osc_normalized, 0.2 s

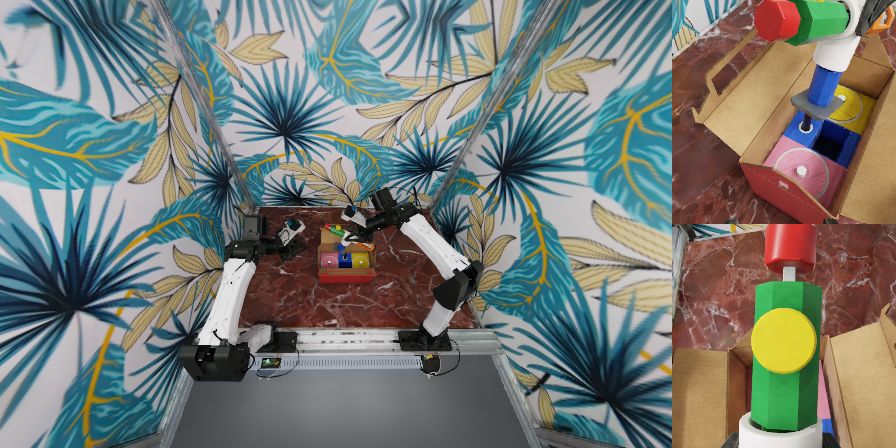R 314 4 297, 1 78 -62, 99 -11 -11, 34. L 274 173 301, 43 -73 -53, -86 -50 0, 38. Camera -105 62 890, 63 -2 -78, -1 -100 2

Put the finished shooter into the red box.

[-0.029, 0.007, -0.043, -0.013, 0.028, 0.022, 1.00, 0.000, 0.000, 0.000, 0.000, 0.000, 0.000, 0.17]
